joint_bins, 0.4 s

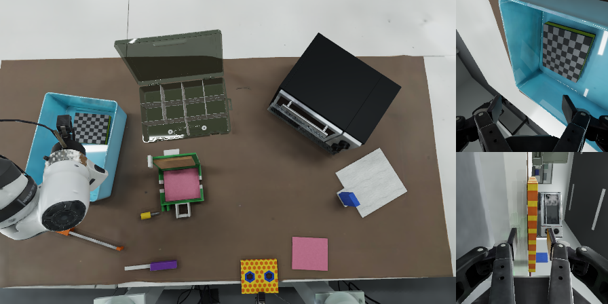R joints 3 -56 125 -150 -29 120 58, 114 -96 -2, 100 -2 1, -1 1 100, 39. L joints -9 -3 7 -132 79 158 20, 627 463 168, 64 41 -65, -74 11 -66, 80. Camera 458 19 877, 14 -1 -99, -1 -100 1

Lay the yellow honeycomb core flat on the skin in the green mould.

128 129 128 127 127 129 128 116 128 128 128 128 128 128 128 232
